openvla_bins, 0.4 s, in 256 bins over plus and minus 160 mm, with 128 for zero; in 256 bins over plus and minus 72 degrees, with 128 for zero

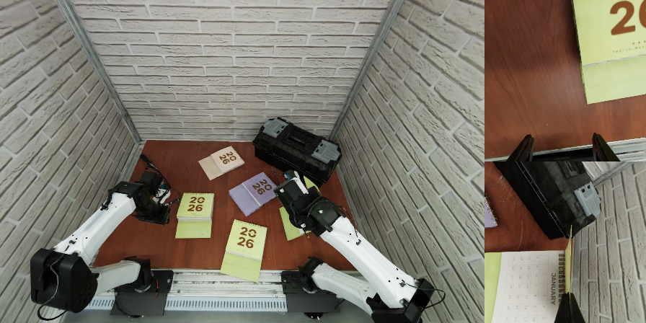R 238 114 707, 44 -20 88, 72 -50 -48, 2. L -322 229 794, 2 57 82, 98 14 -12, 53. Camera 876, 1 -63 -77

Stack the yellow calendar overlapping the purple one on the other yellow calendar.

94 109 84 128 108 110 0 128 128 128 128 128 128 147
